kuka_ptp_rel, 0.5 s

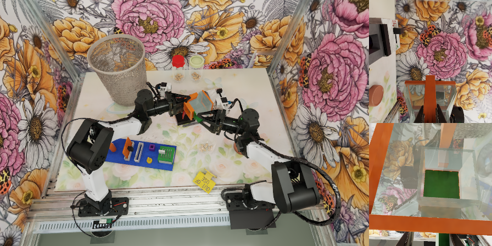R joints 11 74 27 48 -62 91, 275 -103 242, 30 95 1, 2 1 -100, 36. L joints -31 109 61 46 42 -90, 379 -54 227, 29 -96 -1, 2 -1 100, 12. Camera -155 -19 937, 51 -2 -86, -4 -100 0

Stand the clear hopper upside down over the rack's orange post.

R: PTP_REL {A1 -13.42, A2 -13.22, A3 0.46, A4 -36.58, A5 3.42, A6 -22.76}
R: GRIP(95.0)
L: PTP_REL {A1 2.46, A2 -7.46, A3 -3.52, A4 -15.88, A5 -4.43, A6 0.89}
L: GRIP(0.0)
